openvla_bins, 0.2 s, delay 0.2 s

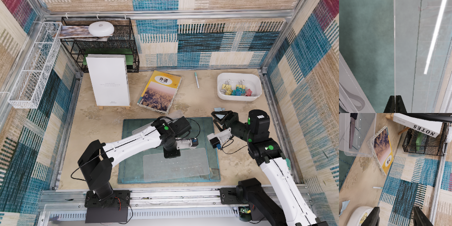R 187 21 813, -65 -37 67, -30 -68 -67, 39. L 21 173 909, 19 46 87, 11 87 -49, 1. Camera 997, -2 -47 -88

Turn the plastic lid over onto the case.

100 155 122 125 128 119 114 114 117 123 114 119 97 0
